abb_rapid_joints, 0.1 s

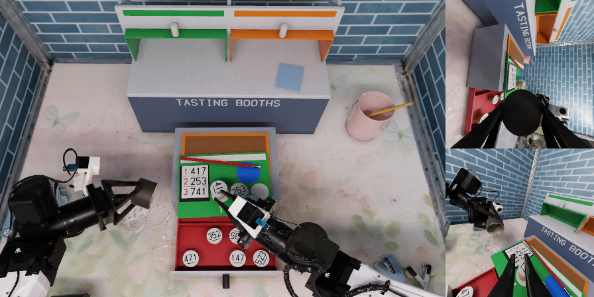R joints 56 66 23 42 3 -13, 215 2 233, 60 80 -2, 79 -58 22, 15. L joints 5 48 26 -10 60 -57, 239 179 200, 50 -83 -26, 7 -26 96, 55. Camera 2 -4 867, 45 1 -89, 1 -100 -1
T_ROB_R: MoveAbsJ [56.1,66.3,22.6,42.4,2.9,-13.0], vmax, fine, tool0;
T_ROB_R: g_MoveTo 15.4;
T_ROB_L: MoveAbsJ [5.4,48.0,26.1,-10.0,60.4,-57.5], vmax, fine, tool0;
T_ROB_L: g_MoveTo 55.2;

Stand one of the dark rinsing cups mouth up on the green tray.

T_ROB_R: MoveAbsJ [56.1,65.5,23.5,45.7,1.1,-12.7], vmax, fine, tool0;
T_ROB_R: g_MoveTo 15.0;
T_ROB_L: MoveAbsJ [-1.3,54.2,30.1,0.5,62.8,-71.3], vmax, fine, tool0;
T_ROB_L: g_MoveTo 49.6;
